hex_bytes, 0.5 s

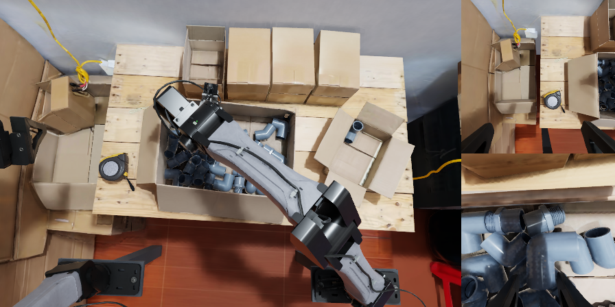R -61 706 196, -4 97 25, 99 8 -13, 41. L -349 451 136, 1 86 50, 100 0 -3, 92. Camera 753, 0 98 21, 100 0 0

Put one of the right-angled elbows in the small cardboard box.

7EC7F282F800800800922800800800800800800000
